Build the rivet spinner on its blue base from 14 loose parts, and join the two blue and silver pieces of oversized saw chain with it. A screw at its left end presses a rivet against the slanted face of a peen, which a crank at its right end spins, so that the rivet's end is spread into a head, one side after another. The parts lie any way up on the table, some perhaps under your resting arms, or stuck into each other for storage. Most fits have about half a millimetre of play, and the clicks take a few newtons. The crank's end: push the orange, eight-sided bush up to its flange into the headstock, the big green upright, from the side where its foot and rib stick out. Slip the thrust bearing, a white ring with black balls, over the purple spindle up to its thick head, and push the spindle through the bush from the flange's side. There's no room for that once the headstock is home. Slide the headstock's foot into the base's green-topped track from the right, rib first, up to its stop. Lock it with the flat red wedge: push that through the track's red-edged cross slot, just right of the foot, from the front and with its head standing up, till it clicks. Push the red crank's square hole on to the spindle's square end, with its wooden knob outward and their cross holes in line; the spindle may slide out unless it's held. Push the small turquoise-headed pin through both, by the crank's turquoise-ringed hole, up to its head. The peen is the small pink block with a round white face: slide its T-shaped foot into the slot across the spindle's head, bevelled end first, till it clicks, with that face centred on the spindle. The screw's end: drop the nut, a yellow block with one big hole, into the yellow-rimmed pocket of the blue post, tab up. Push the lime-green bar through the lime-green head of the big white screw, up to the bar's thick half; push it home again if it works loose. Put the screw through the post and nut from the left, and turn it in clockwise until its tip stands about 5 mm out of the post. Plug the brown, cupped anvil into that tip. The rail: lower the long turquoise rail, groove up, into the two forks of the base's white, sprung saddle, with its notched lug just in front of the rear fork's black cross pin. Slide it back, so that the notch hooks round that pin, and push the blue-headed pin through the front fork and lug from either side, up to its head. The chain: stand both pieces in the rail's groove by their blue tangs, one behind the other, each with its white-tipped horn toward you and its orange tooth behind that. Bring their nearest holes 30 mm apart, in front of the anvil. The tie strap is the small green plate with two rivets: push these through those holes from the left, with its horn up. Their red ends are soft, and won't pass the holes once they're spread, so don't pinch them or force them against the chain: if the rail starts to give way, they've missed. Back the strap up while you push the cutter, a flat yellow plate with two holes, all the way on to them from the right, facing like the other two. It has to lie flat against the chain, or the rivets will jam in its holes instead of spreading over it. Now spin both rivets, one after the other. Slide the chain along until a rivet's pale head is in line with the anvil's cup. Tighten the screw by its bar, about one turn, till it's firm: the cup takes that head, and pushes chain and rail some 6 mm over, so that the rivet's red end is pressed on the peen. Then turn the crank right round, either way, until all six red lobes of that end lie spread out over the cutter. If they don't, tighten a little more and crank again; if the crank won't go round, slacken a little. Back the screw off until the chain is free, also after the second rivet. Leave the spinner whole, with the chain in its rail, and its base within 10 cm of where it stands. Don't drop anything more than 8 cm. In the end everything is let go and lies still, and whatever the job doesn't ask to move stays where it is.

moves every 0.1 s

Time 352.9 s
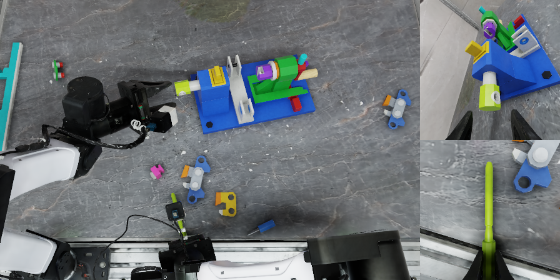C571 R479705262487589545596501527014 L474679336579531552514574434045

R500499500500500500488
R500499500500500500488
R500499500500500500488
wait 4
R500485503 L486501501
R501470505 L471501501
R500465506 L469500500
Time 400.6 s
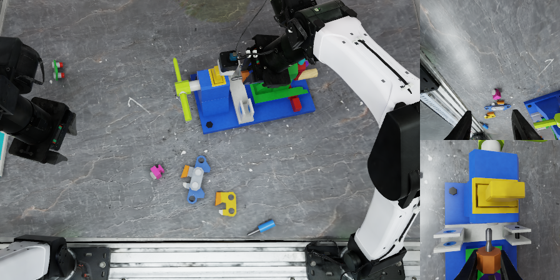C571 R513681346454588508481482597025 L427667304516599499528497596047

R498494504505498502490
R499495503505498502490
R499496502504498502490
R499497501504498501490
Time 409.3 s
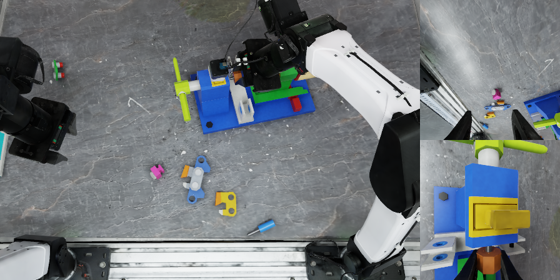C571 R509682346454587517481472594025 L427667304516599499528497596047

R486498497500498502500
R487498498500498502500
R488498498
R492498498
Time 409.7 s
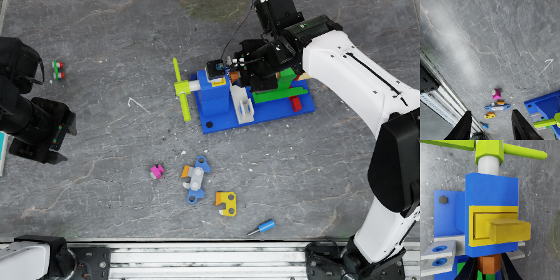C571 R507682346454587516480472594025 L427667304516599499528497596047

R492498499
R492498499
R493497499
R496497499
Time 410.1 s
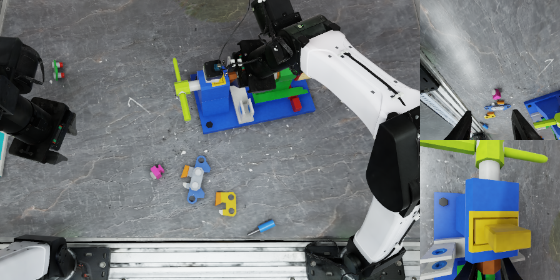C571 R506682346454587516480472594025 L427667304516599499528497596047

R496497499
R496497499
R499499500
R502500500500500500500
R502500501500500500523
R501500500500500500523
R505502501500501499514
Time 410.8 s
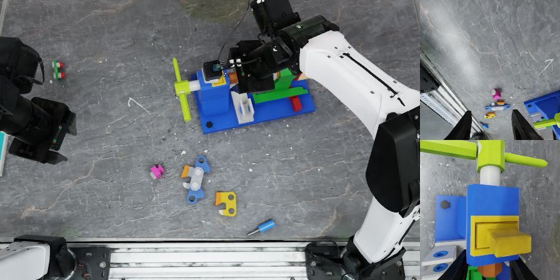C571 R505682345453587515479472594047 L427667304516599499528497596047

R505501502
R505501502
R505501503
R505501503
R504501502
R509492500
R514483499
R519475497
R524467494
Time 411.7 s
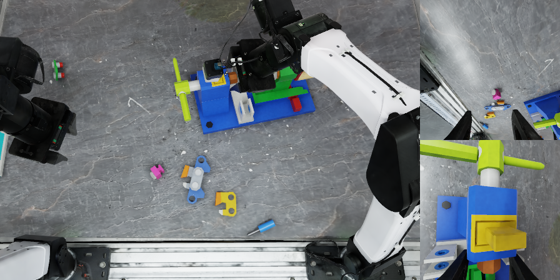C571 R506680345451586514479472594047 L427667304516599499528497596047

R521470494
R520478495501502497500
R517489495500502496500
R516496495499502495500
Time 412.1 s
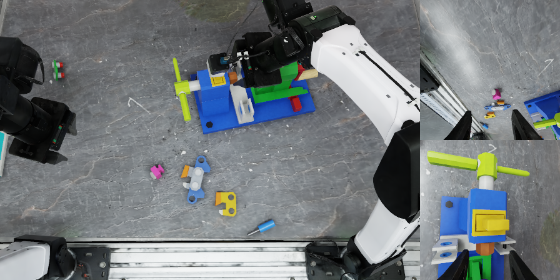C571 R507674345449585515478470593047 L427667304516599499528497596047

R516496496499503495500
R516496496499503495500
R514495498500503496500
R511496500501502496500
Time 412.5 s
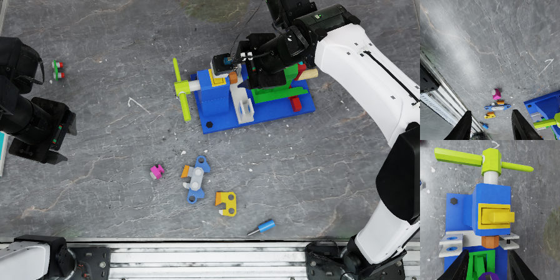C571 R509673343451586514479472594047 L427667304516599499528497596047

R507498501501501497500
R503501501
R501501502
R500501502
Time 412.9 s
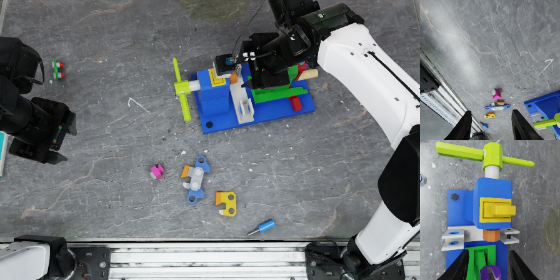C571 R511673343453587515479472594047 L427667304516599499528497596047

R499501502
R499502501
hold
hold
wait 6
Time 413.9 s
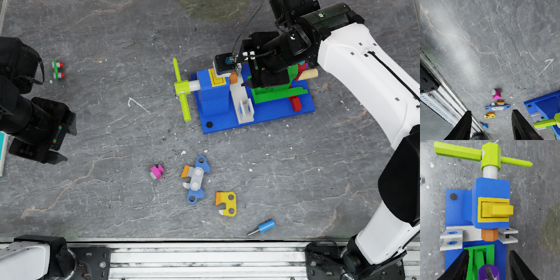C571 R511672344453587516479472594047 L427667304516599499528497596047

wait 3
R487489486497497500500
R474475473495493499500
R466476464493491499500
R462484458491489498500
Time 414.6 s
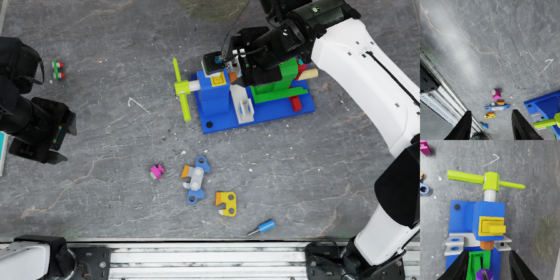C571 R503665339451586513472470591047 L427667304516599499528496596047

R467500455487490497500
R481506467488495497500
R480506468489495497500
R477504466489494498500
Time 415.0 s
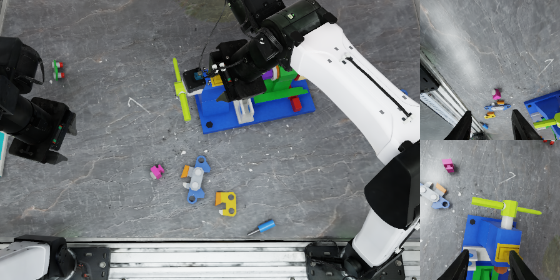C571 R496665330453588503464478591047 L427667304516599499528496596047

R469502462489492498500
R475502469491494499500
R476504468490494498500
R476505467489494498500
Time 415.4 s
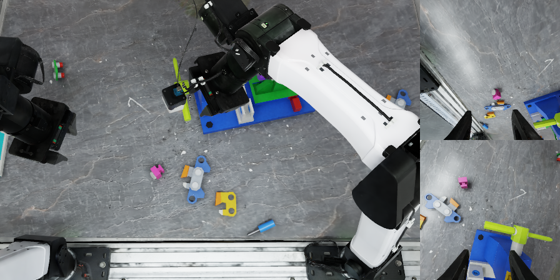C571 R487665323454589494456483588047 L427667304516599499528497596047

R470504463489492498500
R477504467490494498500
R479511468490494498500
R479517469490495497500
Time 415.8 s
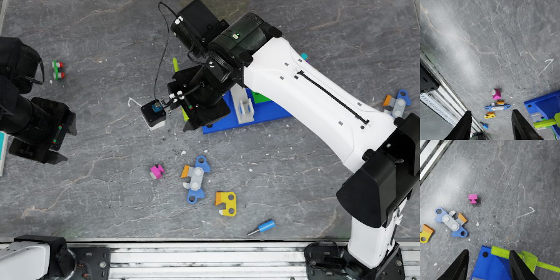C571 R479666315456589486449488585047 L427667304516599499528496596047

R474523466490493497500
R474532467490493498500
R478536472492495499500
R483538479493497499500
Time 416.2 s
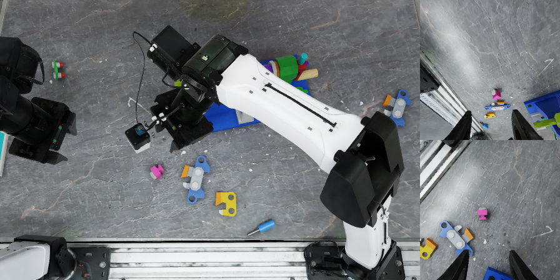C571 R472675307459588477442494581047 L427667304516599499528496596047

R488531485494499499500
R489529486495499499500
R491526486495499500500
R492525486495499500500
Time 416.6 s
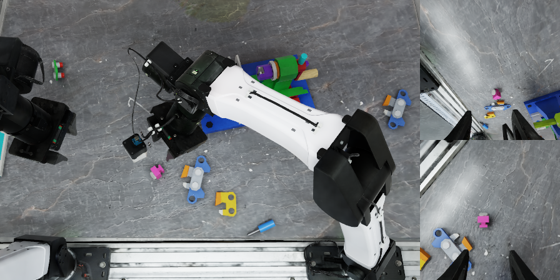C571 R469682305459588476441495581047 L427667304516599499528496596047

R493524487495499499500
R494522487495499499500
R495519487495499499500
R496517487495499499500
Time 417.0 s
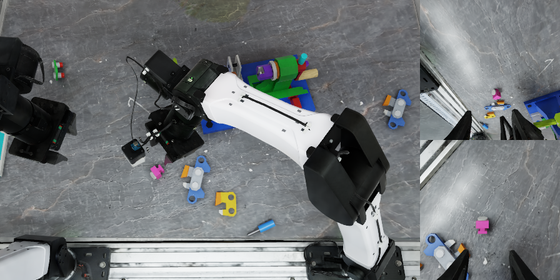C571 R468687305459588475440495580047 L427667304516599499528496596047

R496516487495499498500
R497516486495499498500
R498517486495499498500
R499514487495499498500
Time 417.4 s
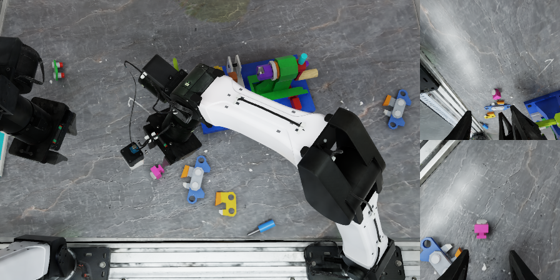C571 R467689304459588474440495580047 L427667304516599499528496596047

R500512488495500498500
R500510488495500498500
R501509488495500497500
R501509488495500497500
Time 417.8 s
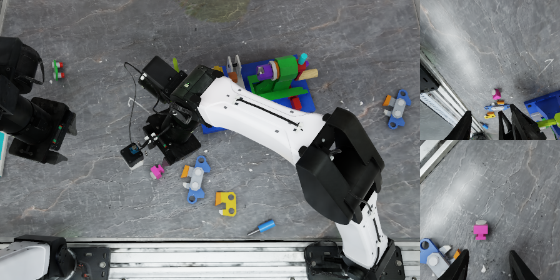C571 R466690304459587474440495580047 L427667304516599499528496596047

R501508488495500497500
R502507489495500498500
R502505492496500498500
R502503496
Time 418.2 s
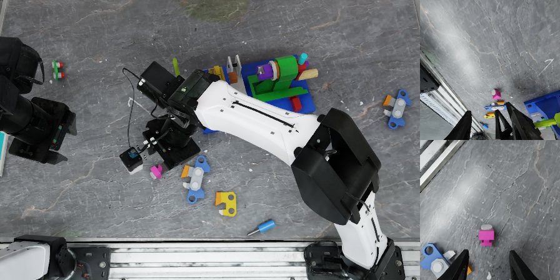C571 R466692301460587471440499580047 L427667304516599499528496596047

hold
hold
hold
hold
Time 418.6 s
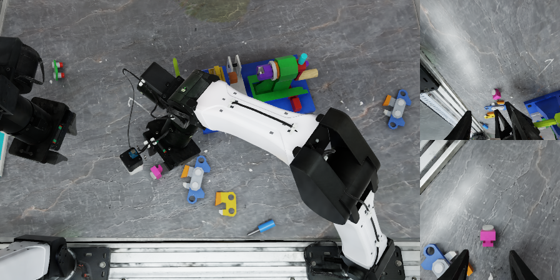C571 R467692301460587470440500580047 L427667304516599499528496596047

hold
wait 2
R496506498
R493512495
R492516494
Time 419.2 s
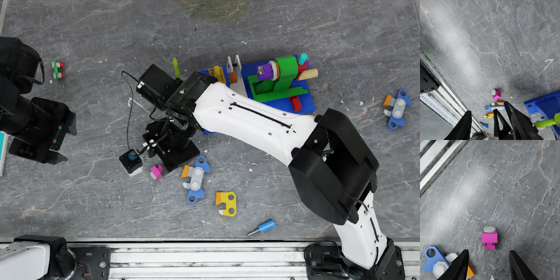C571 R466693300461587470439501580047 L427667304516599499528496596047

R493516495
R494514498
R494511501
R494510501
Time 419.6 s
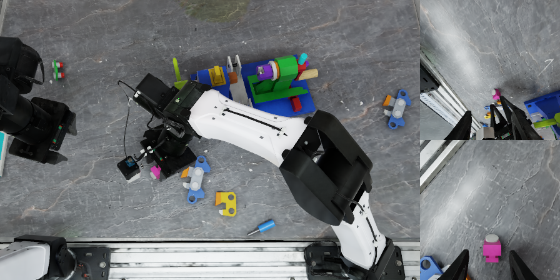C571 R465697298461587469439501579047 L427667304516599499528496596047

R494511500
R495511499
R496511499
R496510500
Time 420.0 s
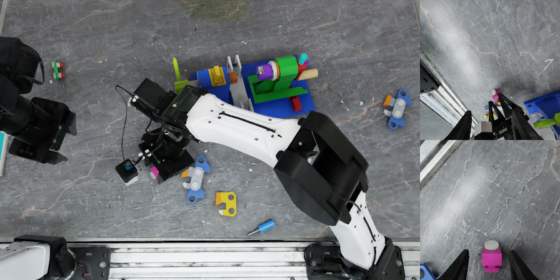C571 R463699297461587469439501579047 L427667304516599499528496596047

R497507501501500500482
R498505502501500500482
R499504502501500500490
R499502503
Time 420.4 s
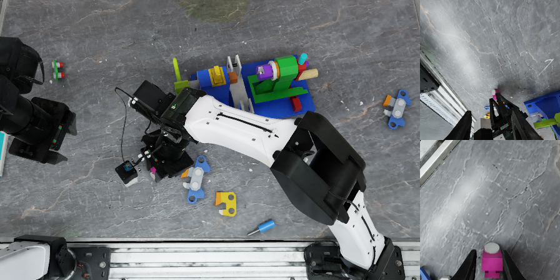C571 R463701297462587469439502579030 L427667304516599499528496596047

R498501502
R498501502
R499502502502500500490
R499501502501500500490
R500501501501500500495
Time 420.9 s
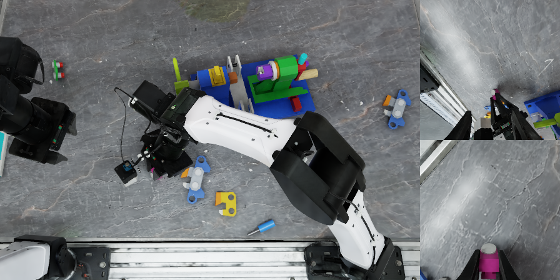C571 R463701297461587469439501579022 L427667304516599499528496596047

hold
hold
hold
R501501501501500500479
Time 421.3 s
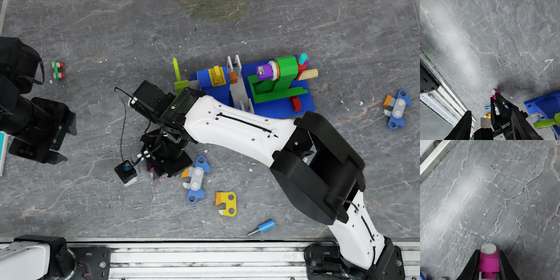C571 R462701297461587469439500579022 L427667304516599499528496596047

R501501500501500500479
R501501500501500500480
R501501500500500499480
R501501500500500499480
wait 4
R502484502
R503467503
